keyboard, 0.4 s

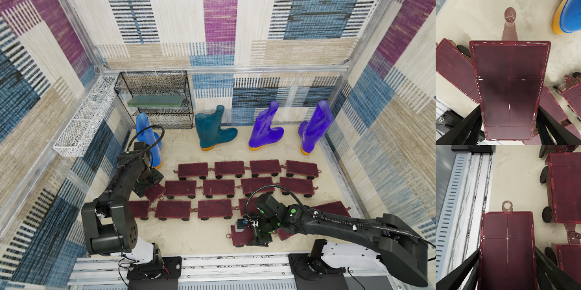R 105 822 215, -60 80 -8, -9 3 100, 75. L -305 767 391, -10 99 8, 62 0 78, 75. Camera 879, -1 78 63, 100 2 0

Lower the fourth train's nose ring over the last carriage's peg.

R> x6 L> d65 f4 s43 k1 e34 j1 x7
